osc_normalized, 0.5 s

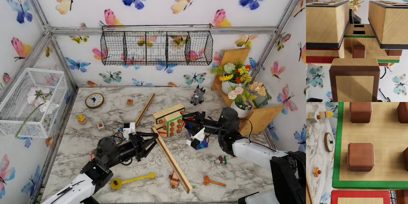R 324 -64 229, 32 94 -6, 9 4 100, 31. L 216 52 263, 44 -90 -1, 10 4 99, 31. Camera -120 62 867, 65 0 -76, -1 -100 0

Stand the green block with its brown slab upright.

[0.000, 0.000, 0.000, 0.000, 0.000, 0.000, 0.67, 0.002, 0.001, -0.003, 0.000, 0.000, 0.000, 0.67]
